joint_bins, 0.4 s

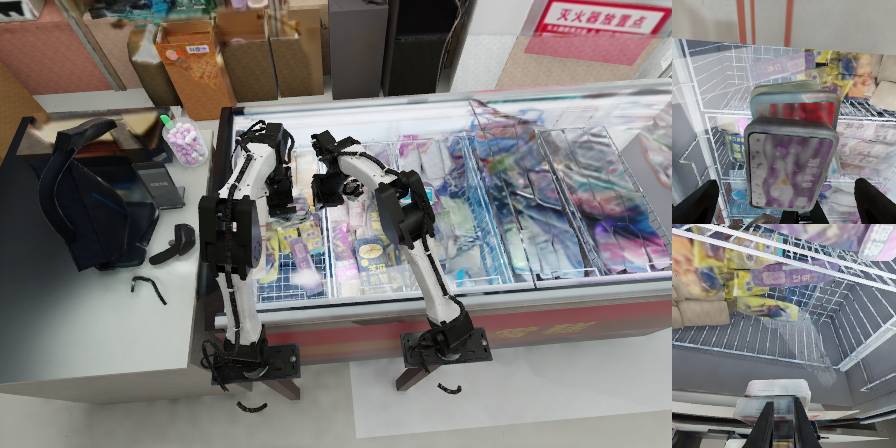R joints 27 140 118 -60 -23 104, 418 56 27, -7 40 -91, -97 -24 -3, 14. L joints -11 117 98 -69 4 -106, 391 141 98, 3 -8 -100, 100 8 3, 94. Camera -165 35 956, 49 -3 -87, -8 -100 -2

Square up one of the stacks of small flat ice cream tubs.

129 134 140 124 133 126 63 129 133 123 139 128 118 255
